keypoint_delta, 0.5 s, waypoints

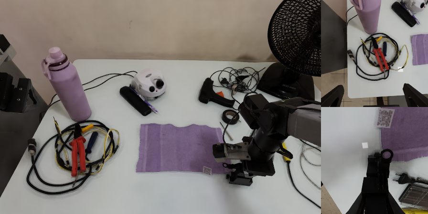R 253 556 268, 0 100 -1, 15 1 99, 31. L -319 319 308, 4 87 48, 100 -1 -5, 92. Camera 637, 0 74 68, 100 0 0

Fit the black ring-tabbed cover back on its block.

R501504502505500528496500467 L500500500
